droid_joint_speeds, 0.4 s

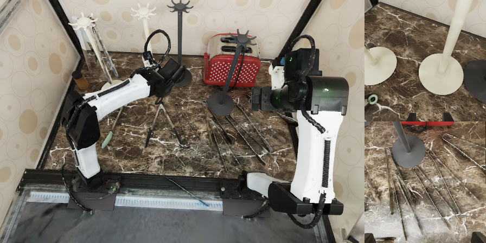R joints 1 68 102 -94 1 0, 212 -303 340, 49 1 -87, 2 -100 0, 91. L joints -44 108 93 -48 -50 -57, 405 100 203, 74 36 -57, 45 -89 1, 23. Camera -158 -40 862, 48 0 -88, 4 -100 2

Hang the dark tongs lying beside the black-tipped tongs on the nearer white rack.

[0.00, 0.00, 0.00, 0.00, 0.00, 0.00, 0.00, -0.13, 0.34, 0.43, -0.44, 0.40, -0.34, 0.71]
